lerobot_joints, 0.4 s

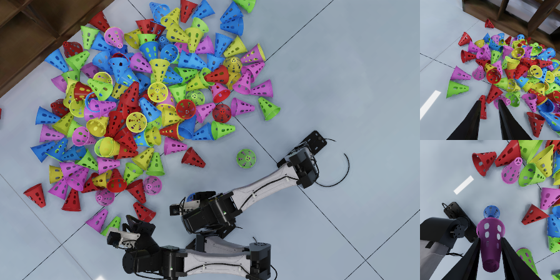R joints 75 106 103 -68 5 22, 124 169 181, 16 28 -95, 78 -62 -4, 36. L joints 47 51 48 -39 31 5, 242 367 215, 80 11 -58, 33 -90 28, 30. Camera 206 40 1499, 4 -3 -100, -67 -74 0
{"right_j1.pos": 74.7, "right_j2.pos": 105.9, "right_j3.pos": 103.0, "right_j4.pos": -68.4, "right_j5.pos": 5.5, "right_j6.pos": 22.3, "right_grip.pos": 39, "left_j1.pos": 46.5, "left_j2.pos": 51.2, "left_j3.pos": 48.2, "left_j4.pos": -39.0, "left_j5.pos": 30.9, "left_j6.pos": 4.8, "left_grip.pos": 33}

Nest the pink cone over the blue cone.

{"right_j1.pos": 74.8, "right_j2.pos": 108.3, "right_j3.pos": 103.1, "right_j4.pos": -67.1, "right_j5.pos": 7.7, "right_j6.pos": 21.7, "right_grip.pos": 28, "left_j1.pos": 46.5, "left_j2.pos": 51.1, "left_j3.pos": 48.5, "left_j4.pos": -39.2, "left_j5.pos": 31.5, "left_j6.pos": 4.8, "left_grip.pos": 33}
